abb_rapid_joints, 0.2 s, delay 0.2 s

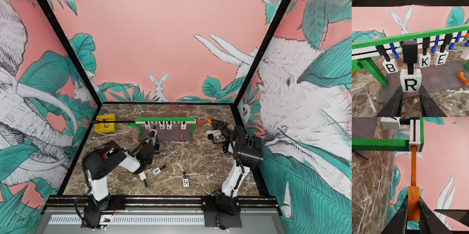R joints -17 112 41 71 -57 -90, 445 -301 160, 78 63 -1, 1 0 100, 18. L joints -50 110 32 63 -41 -3, 365 75 106, 98 -9 -19, -11 -99 -10, 30. Camera -118 -55 897, 63 -1 -78, 0 -100 1
T_ROB_R: MoveAbsJ [-17.4,112.1,41.3,71.4,-57.5,-89.9], vmax, fine, tool0;
T_ROB_R: g_MoveTo 17.8;
T_ROB_L: MoveAbsJ [-50.4,109.8,32.3,63.4,-40.7,-3.1], vmax, fine, tool0;
T_ROB_L: g_MoveTo 29.8;

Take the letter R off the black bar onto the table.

T_ROB_R: MoveAbsJ [-17.4,112.0,41.2,71.0,-57.4,-90.0], vmax, fine, tool0;
T_ROB_R: g_MoveTo 14.5;
T_ROB_L: MoveAbsJ [-51.9,95.9,35.8,21.9,-32.5,-4.7], vmax, fine, tool0;
T_ROB_L: g_MoveTo 26.0;
